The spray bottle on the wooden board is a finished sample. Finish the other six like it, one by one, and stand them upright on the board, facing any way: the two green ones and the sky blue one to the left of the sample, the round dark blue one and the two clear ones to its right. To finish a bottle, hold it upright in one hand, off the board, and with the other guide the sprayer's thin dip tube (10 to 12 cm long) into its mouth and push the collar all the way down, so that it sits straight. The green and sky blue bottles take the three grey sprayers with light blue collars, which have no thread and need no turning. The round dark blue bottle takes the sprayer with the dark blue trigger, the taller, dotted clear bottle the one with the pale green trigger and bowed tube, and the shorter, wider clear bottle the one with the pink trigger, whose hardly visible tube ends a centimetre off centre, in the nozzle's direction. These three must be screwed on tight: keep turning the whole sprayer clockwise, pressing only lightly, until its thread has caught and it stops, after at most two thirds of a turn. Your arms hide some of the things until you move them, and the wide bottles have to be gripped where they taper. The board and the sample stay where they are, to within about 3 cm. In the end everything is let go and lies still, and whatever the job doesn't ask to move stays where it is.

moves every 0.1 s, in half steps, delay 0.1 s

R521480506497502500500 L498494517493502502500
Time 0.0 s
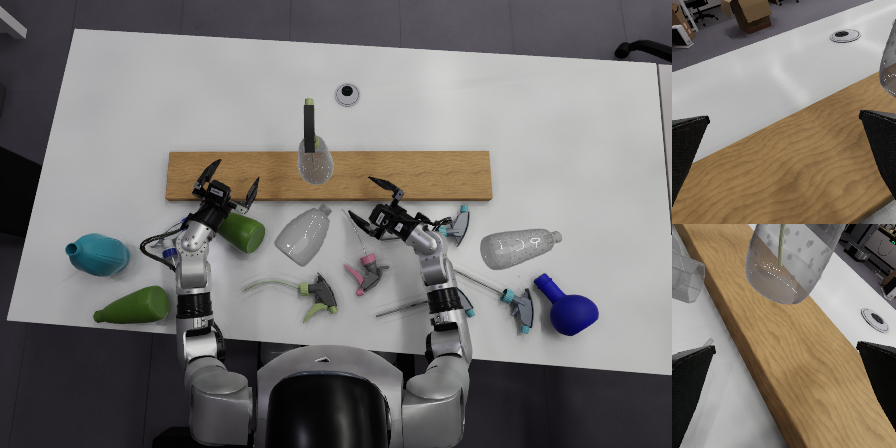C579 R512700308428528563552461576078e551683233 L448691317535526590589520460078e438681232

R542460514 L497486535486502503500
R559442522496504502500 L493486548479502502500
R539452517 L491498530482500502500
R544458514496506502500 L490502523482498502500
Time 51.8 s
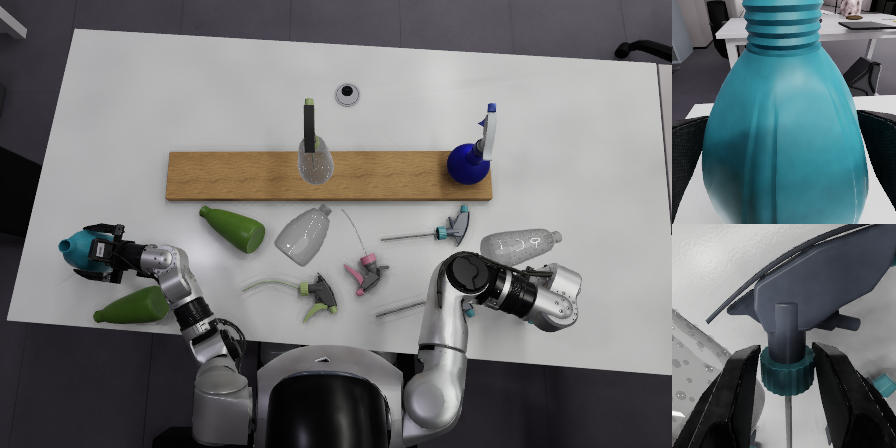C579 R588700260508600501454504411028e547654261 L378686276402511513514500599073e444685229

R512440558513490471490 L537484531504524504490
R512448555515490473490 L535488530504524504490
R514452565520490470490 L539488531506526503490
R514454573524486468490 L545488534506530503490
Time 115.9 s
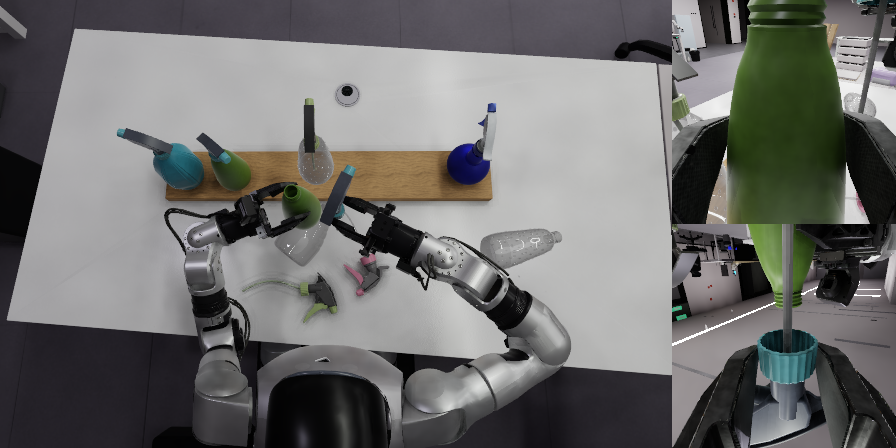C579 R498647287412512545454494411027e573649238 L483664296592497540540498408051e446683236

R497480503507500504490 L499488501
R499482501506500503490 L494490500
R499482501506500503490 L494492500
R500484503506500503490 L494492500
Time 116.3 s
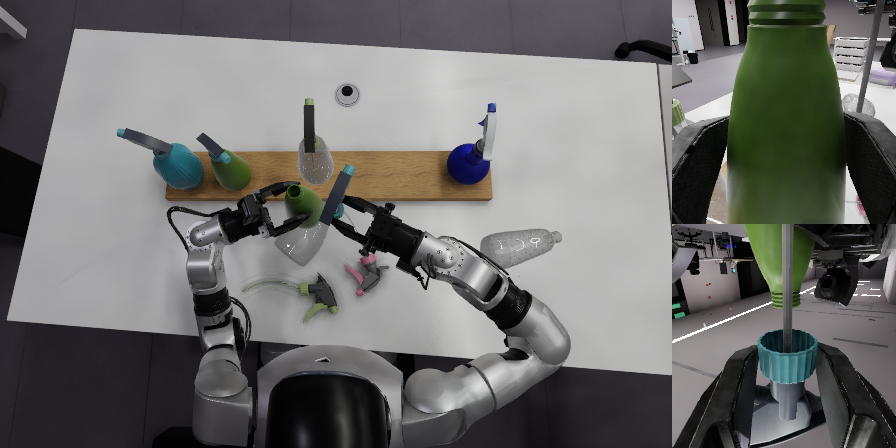C579 R498647287411512545454495411027e573649239 L484664296592497539539499408051e446683236

R500488503 L494492500
R500492503 L493492502
R500494500 L494496500
R500496500
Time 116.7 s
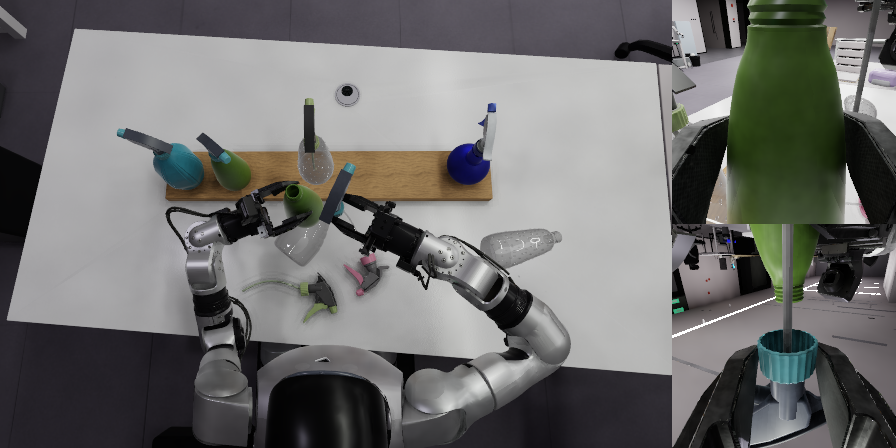C579 R498645288411510545454497411027e573649239 L484663296592496540540500408051e447683236

hold
hold
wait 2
R494472503
R489442506500500503490 L501502501499500501490
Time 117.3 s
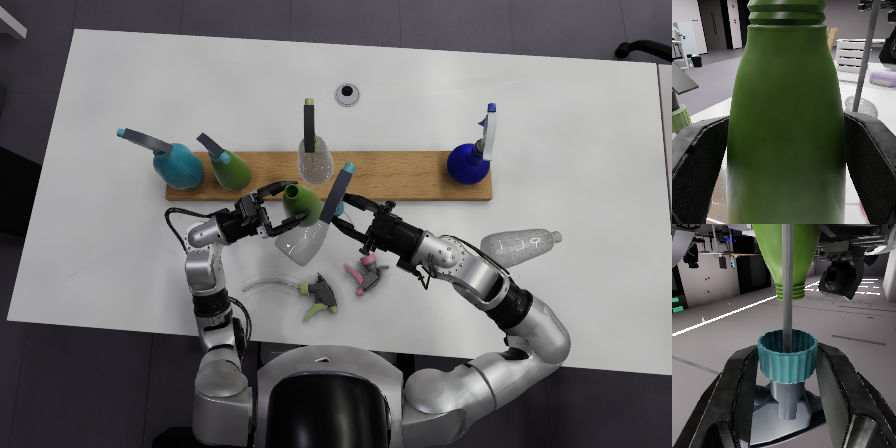C579 R498644288411509545454498411027e573648239 L484663296592495540540500408051e447683236

R489440506
R490442507494500503490 L501502501497500503490
R490436510493502502490
R490440510494502503490 L501500501496500504490
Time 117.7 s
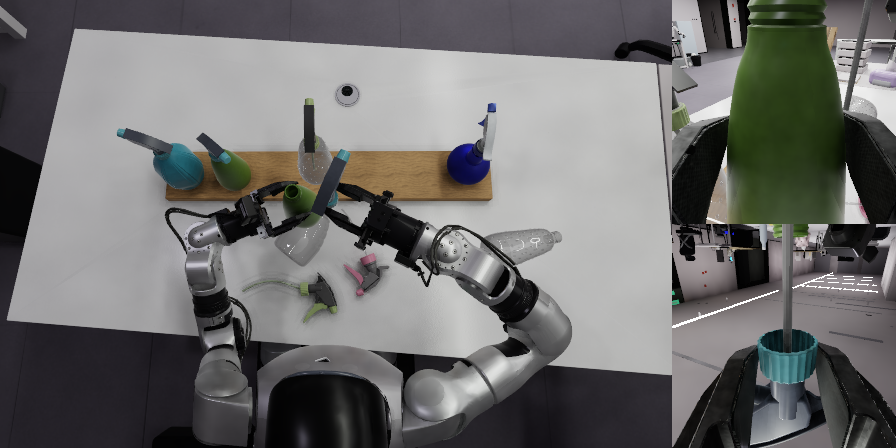C579 R495632288411507545455499411027e571643243 L484663296592496540540499408051e447683236

R492442512493502502490
R491438513493502502490 L501500501
R492444512493502502490 L501502501499500504490
R480462522492502500490
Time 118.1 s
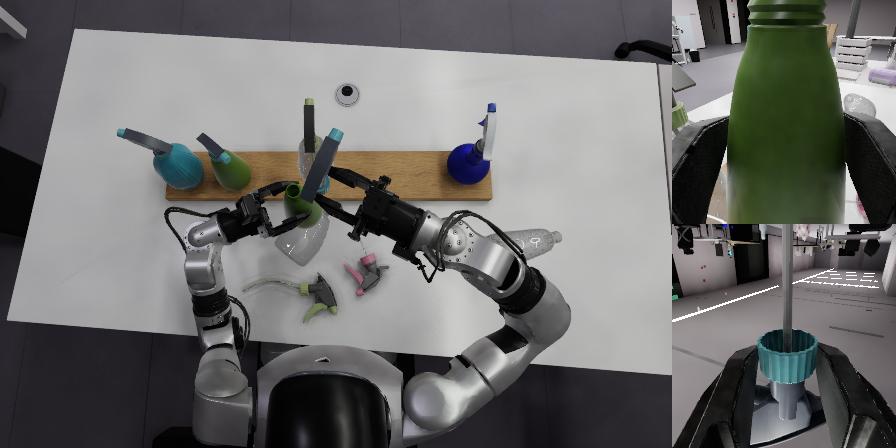C579 R493619289411506545455499411027e567636248 L484663296592498540540499408051e446683237

R466470528493502502490
R456480533
R459496536496504499490
R470514529497504497490
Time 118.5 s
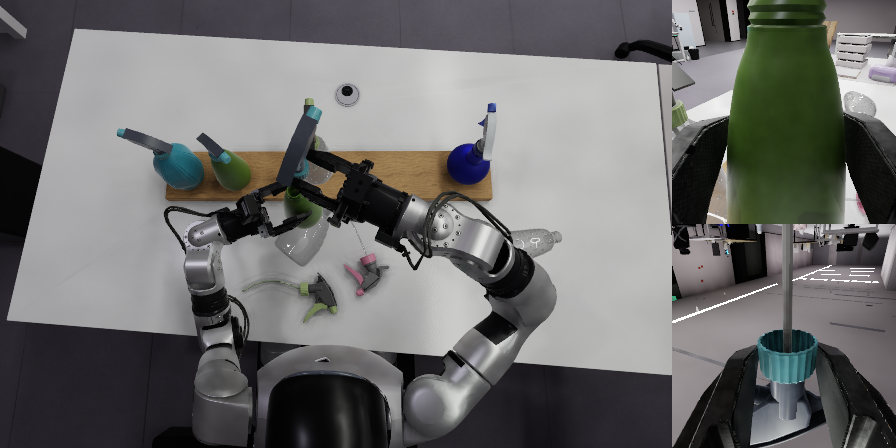C579 R486612292410505543456496410027e561632254 L484663296592499540540499408051e446682237

R481524523
R495532514
R496538507
R499550499500490497490 L503498497500506500490
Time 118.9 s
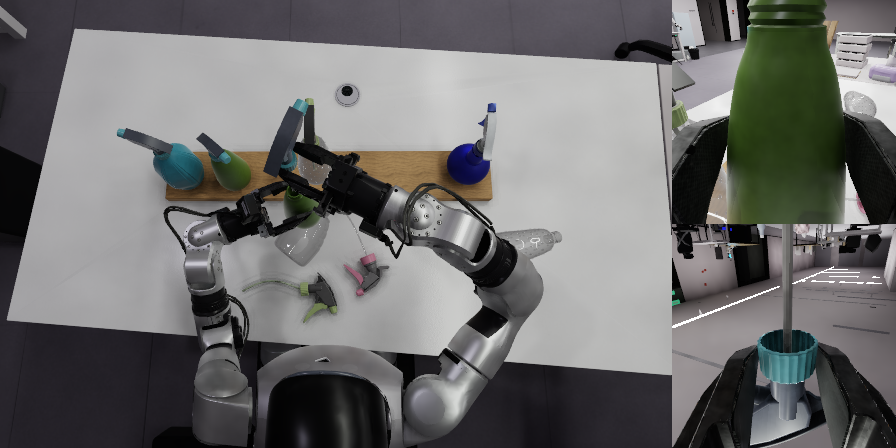C579 R483616295411506544455495411027e558634256 L484663296592499540540499408051e446682237

R501556493501478499490 L505496494500512500490
R502568489501468499490 L507496490499520499490
R502568486503466500490 L507496487499522499490
R501548490504474498490 L505496488498518496490
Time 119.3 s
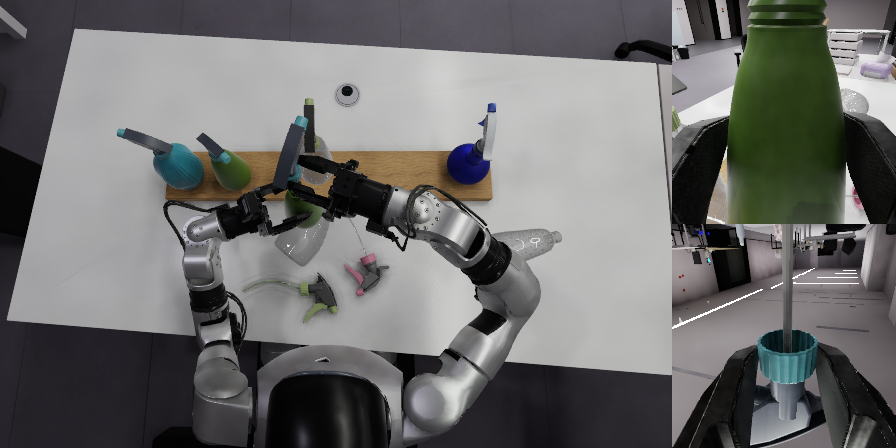C579 R484626294406507532467494406027e560640255 L485662296594500534534500406051e445681239

R501538490504478498490 L504494487498514496490
R500536492501482499490 L504494487498514496490
R501540493500484500490 L505492488500514497490e482488505
R500532492501486499490 L503494491499512499490e480488504
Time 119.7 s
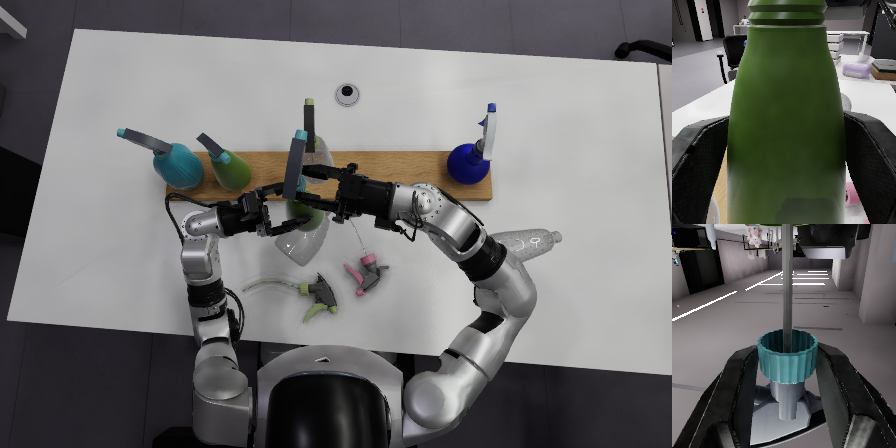C579 R484634293402506520480495402027e561644255 L485662294597500525525499403051e444680240

R500524494501488499490 L501494493500508497490
R500520494501490499490 L504494496498506496490
R498520496500492500490e503492497 L501496496500506497490
R498518496500494500490e504490498 L501496496500506497490
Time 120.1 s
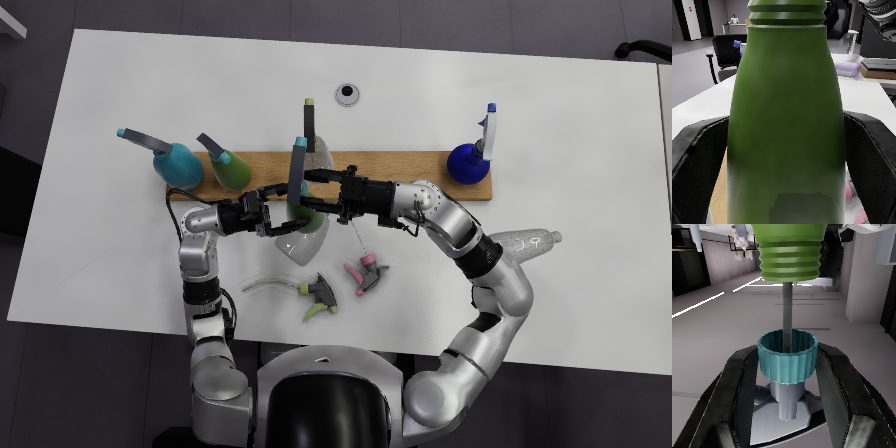C579 R485638292401507514486496401027e561646255 L486661293598500521521499402051e442678241

R498520496499494499490 L500496494
R498516493499492501490 L501494496500504497490e484492499
R498510496 L500494497e484492499
R497506497 L499496499
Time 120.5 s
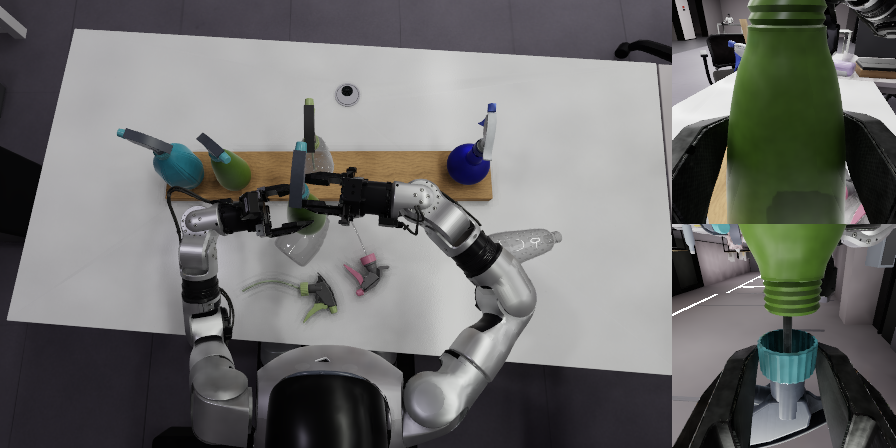C579 R485641292401507510489496401027e561645254 L486661293598501519519499402051e441678241

L500494500
L499496501
L497496500
L497496500
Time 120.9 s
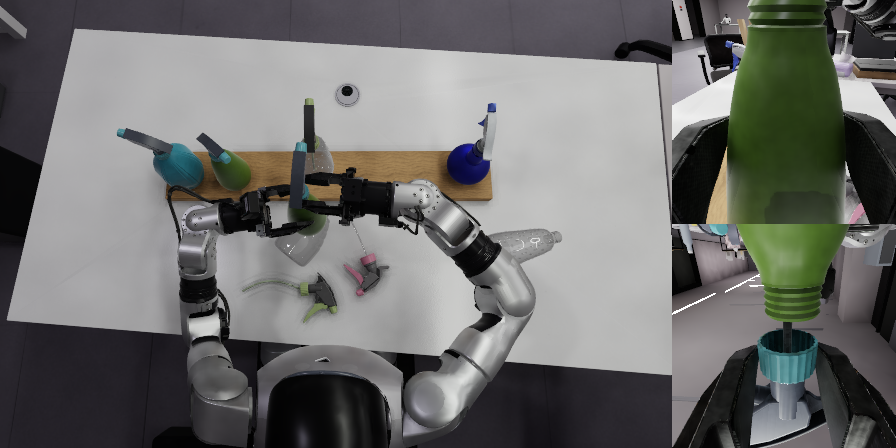C579 R485641292401507510490496401027e561646255 L486661292598500518518498402051e440677241

hold
hold
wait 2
R500506503483500503490
R500512506468500505490 L500502500
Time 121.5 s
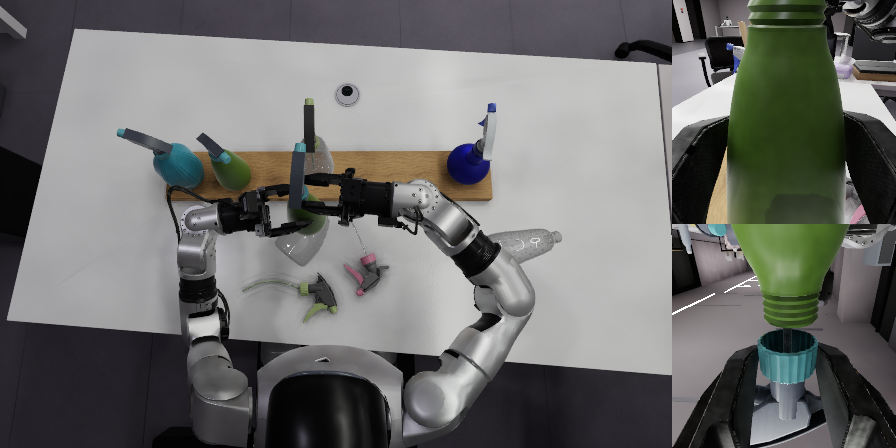C579 R485641292401507509490495401027e561646255 L486661292598499518518498402051e440677241

R502518507456502506490
R505520507455500505490
R502518504470500503490
R499518501485500502490
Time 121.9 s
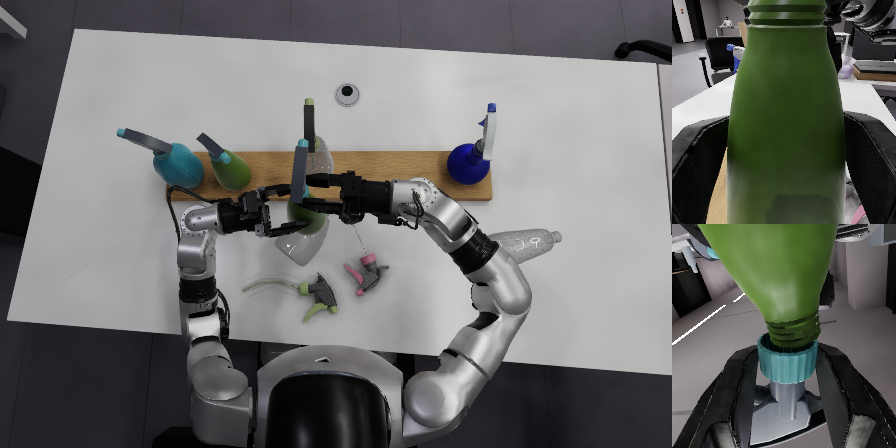C579 R485644293401506509490475404027e560647255 L486660292598499518518499402051e440677241

R491512497 Le490494499
R484510496 Le487492499
R481508494
R483506492 L504496498
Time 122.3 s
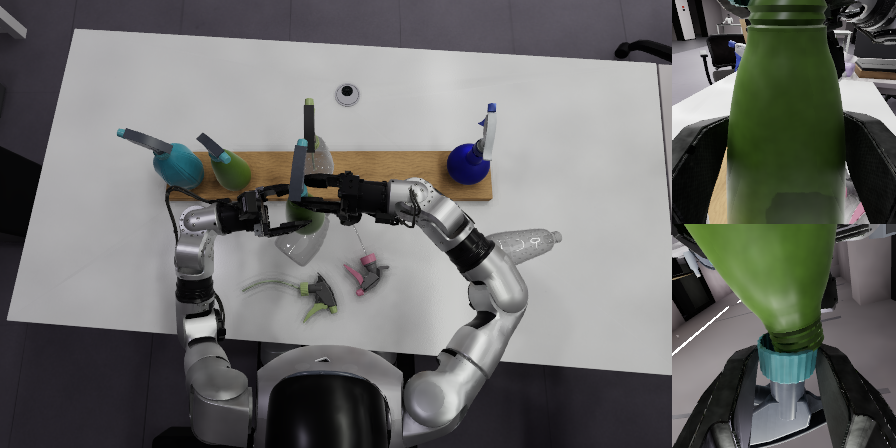C579 R484645294401505509490471405027e559648256 L486661293598500519519498402051e439676241

R494506489 L506496497
R505506486 L506496497
R513506483 L506496497
R521506484 L500496500
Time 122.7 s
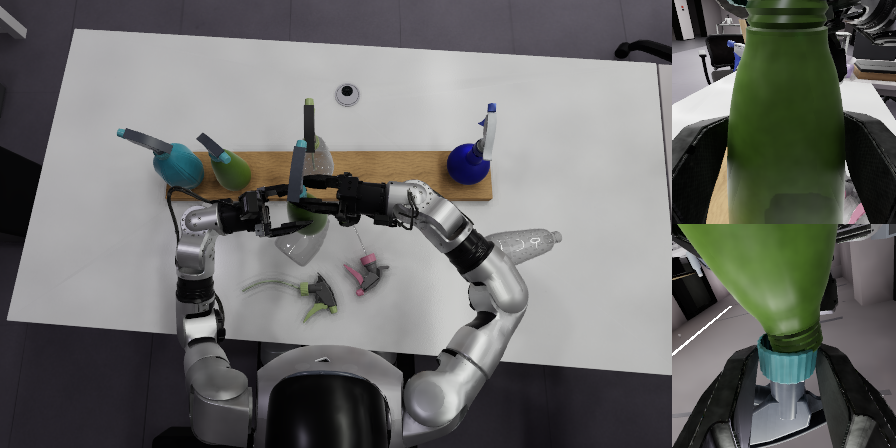C579 R484646293401506510489472405027e560648255 L486661292598500518518497402051e438676241

R518504487 L497494503
R518506489499498499490 L493496507
R505510491507498495490 L492500509
R491512492513498495490 L492500509
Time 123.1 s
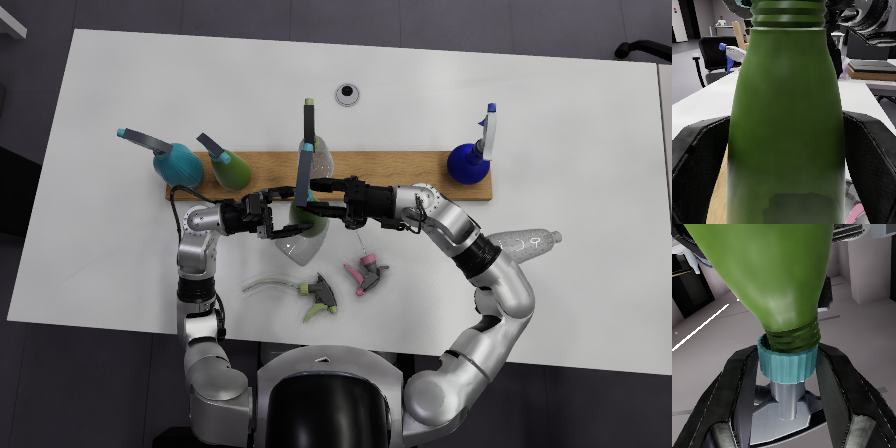C579 R486645292401504510490473404027e561648254 L487661291599499516516498401051e439676241

R488512492510498495490 L493502507
R488514492515498495490 L497502503
R488516492522496493490
R490520493525496493490
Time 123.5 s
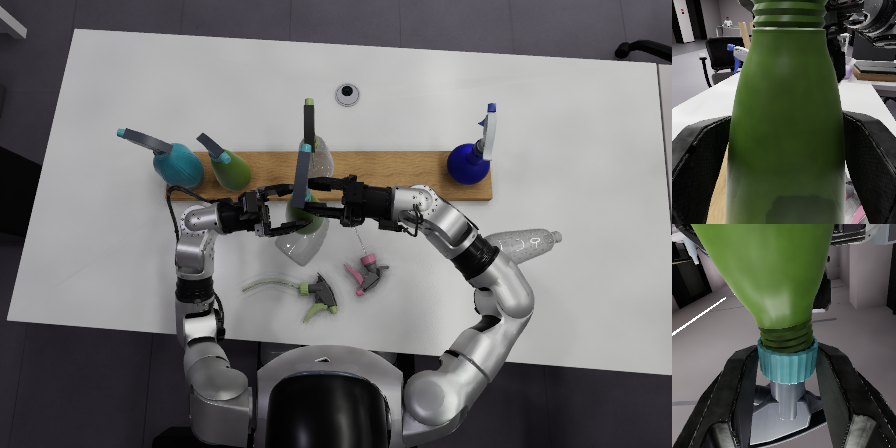C579 R485644292401504511488483402027e561648254 L486660293598499519519498402051e438676241

R495524493522496493490 L504502496
R497528494511496494490e503492500 L504502496e492494500
R497532494503496494490e501488501 L504500496e492494500
R499522499 L503500497
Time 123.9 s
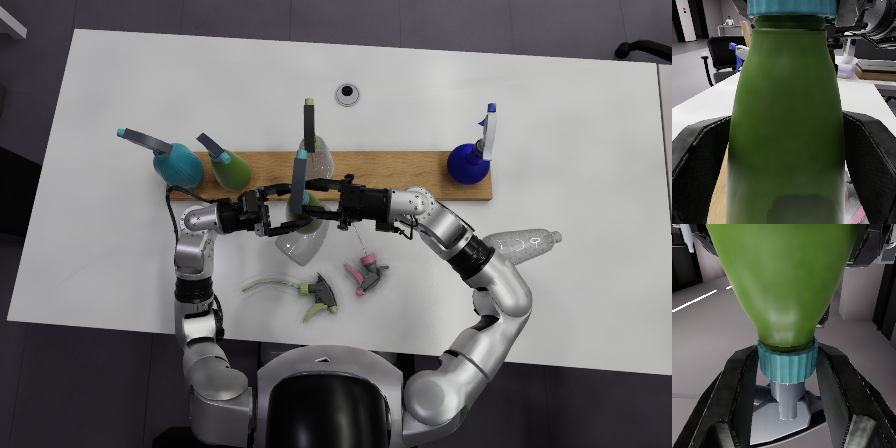C579 R484647291401505510489496401027e561649254 L486661293598500519519499402051e438676241

R500508500 L503500497
R500508497 L503498497
R500508497
R500508497
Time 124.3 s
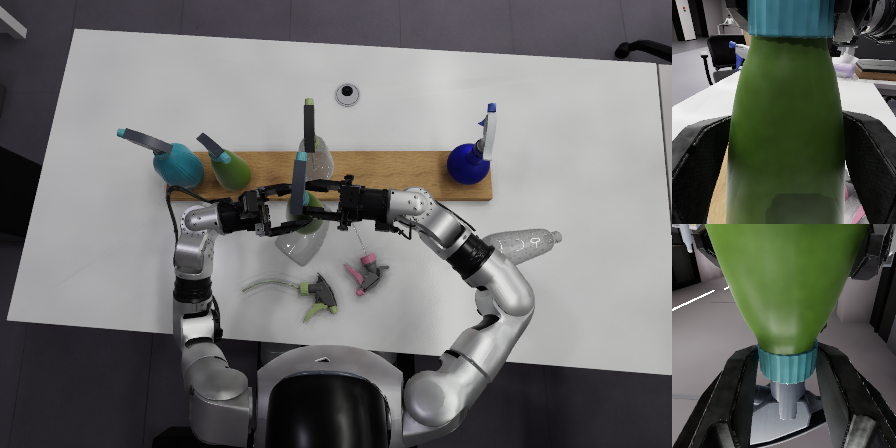C579 R484648292401505510490497401027e561648254 L486661293598500519519498402051e437676241

R499508499
R499508499
R499508499
R499506499
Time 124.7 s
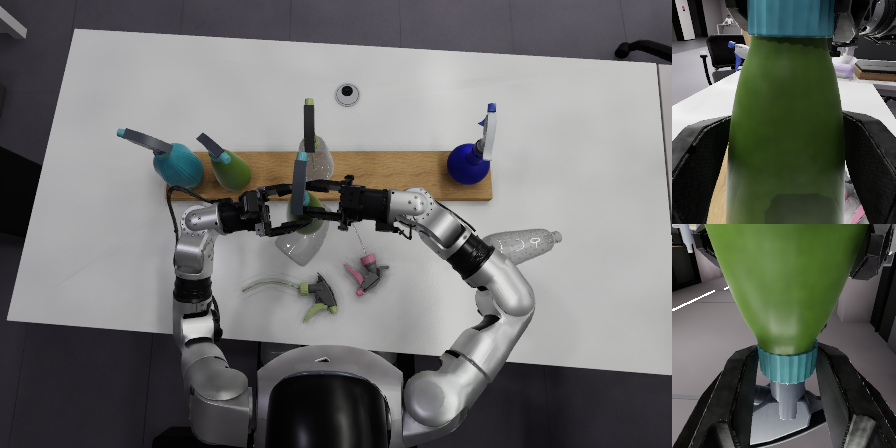C579 R484648292401505510490497401027e561648254 L486661293598500519519498402051e437676241

R499506499
R499504499
hold
hold
hold
hold
R499504499
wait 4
R499504499500500500523
R499504499500500500523
R500502500500500500519
R505482507506502503500 L493516507493496505490
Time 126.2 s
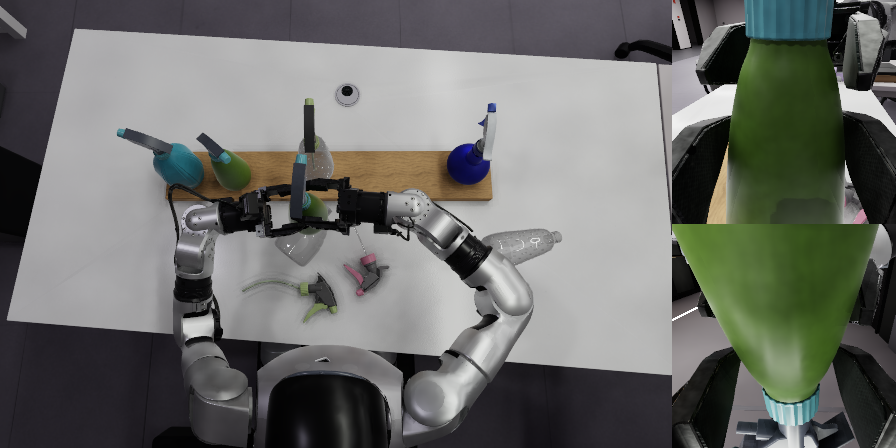C579 R484651290401508508491493401047e561648254 L487659292599497516516501401051e437675241

R503484506506502503500 L493516507493496505490
R504488504 L495514506494496503490
R503492503 L496510504
R520496499 L497506503
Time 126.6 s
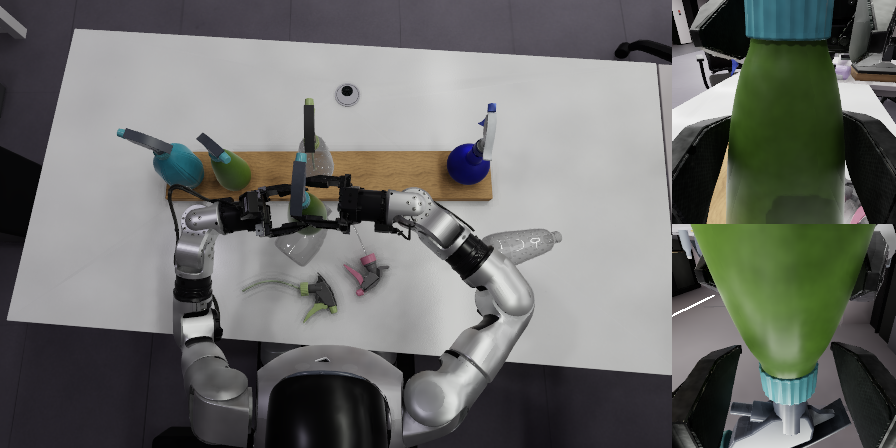C579 R484649291401506509490495401049e562648254 L487660292599499517517499401051e437675241

R537498496
R549500491499502499500
R546504488494502497500
R533516487484510491500 L489508517500484500490
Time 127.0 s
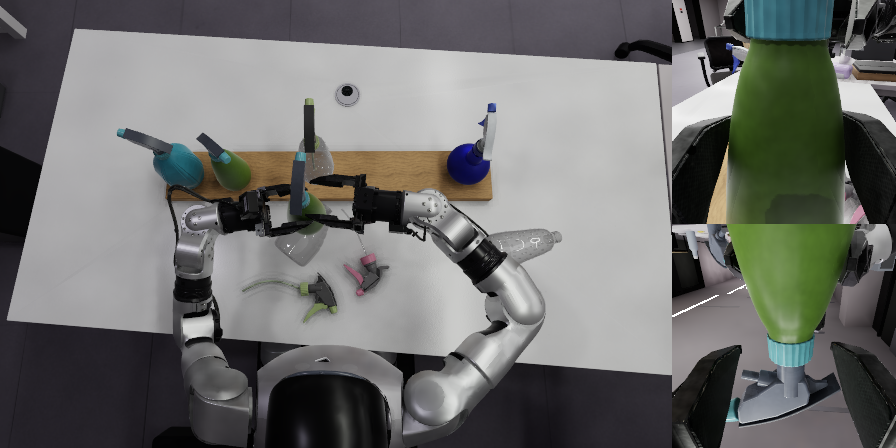C579 R491650291401508512488496401049e565646251 L486661292598499518518498402051e437676241

R521528486477516484500 L479516535500468500490
R514544485472524477500e520470475 L469520545503458497490
R509554484471524473500e516472480 L469516548504456496490
R509562484471526473500 L468516546504456498490
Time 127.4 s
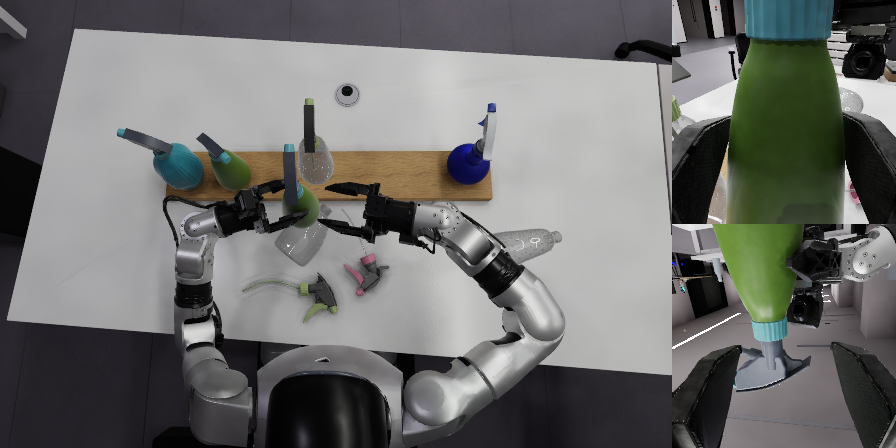C579 R495653289404519521477489403049e569643246 L482665298594499535535496406051e438678238

R509568484469526471500 L468516546504454498490
R512568484472528471500 L466516545503454500490
R513568483472528471500 L466516545504456498490
R519570479473528470500 L463518542504456501490
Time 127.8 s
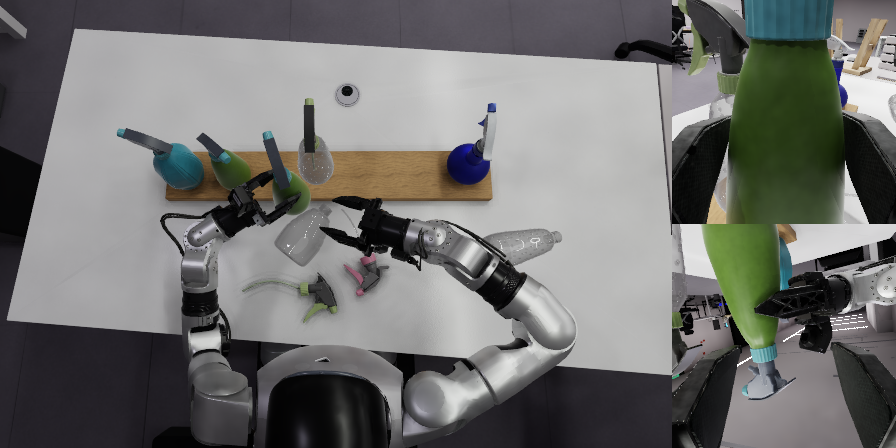C579 R496662287413538532459481411049e570640244 L477669305580499560560496420051e440681234

R522570479472526469500 L465520541503456500490
R526570475472526469500 L463524540503454500490
R527570473472526469500 L466522539503456500490
R529570469473526467500 L467524538503456500490
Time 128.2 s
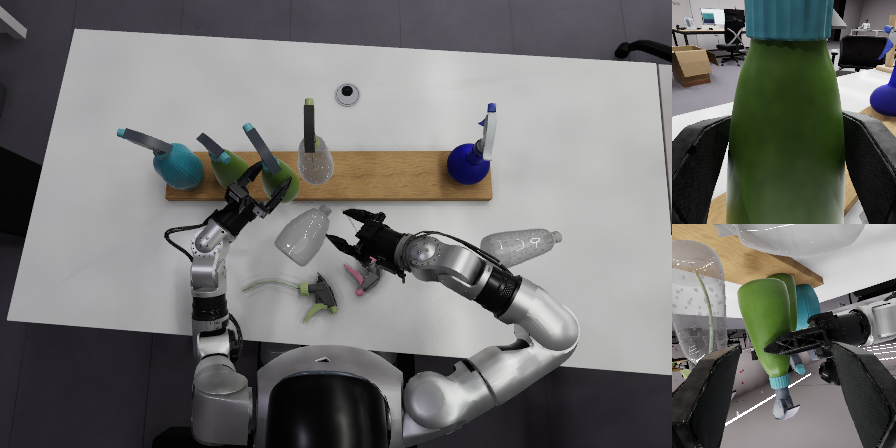C579 R500672285428557540441479422049e570639244 L470673312561498579579497439051e444684232

R531568469473526467500 L472528539501456501490
R534568466473524467500 L483532536501454501490
R538566465472524469500 L494534533503456503490
R526546472479516478500 L504520520503474503490
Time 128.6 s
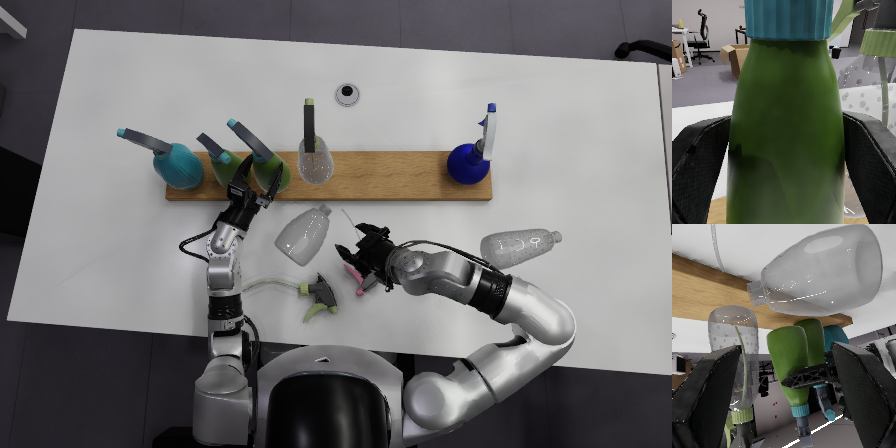C579 R504681281446573542426482435049e569639245 L465678319536498593593496464051e450686231

R524540474481514479500 L507522510503488503490
R524538474481514479500 L512522505
R526540472481514479500 L516524506503500500490
R518532478485510486500 L517514505
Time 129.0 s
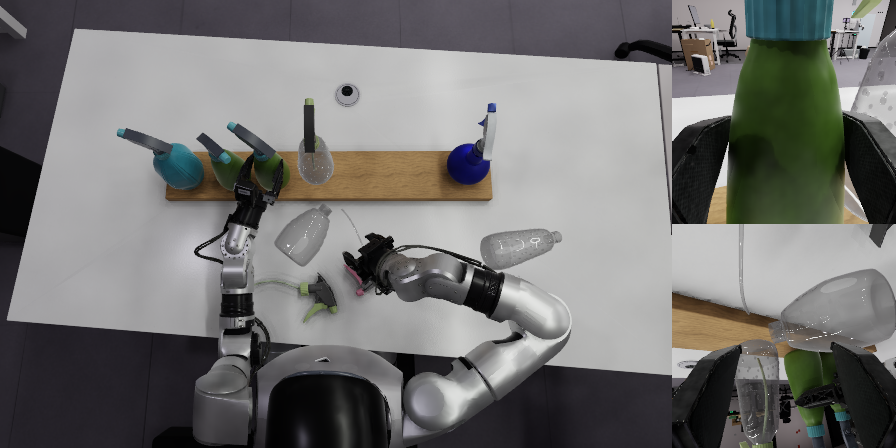C579 R508687278459582539418487444049e568639247 L464684321526499596596497474051e454687231

R515526481487508488500 L517504502
R513524483488506489500 L516500501
R513524480487506488500 L517498499
R515522481488506489500 L517500499
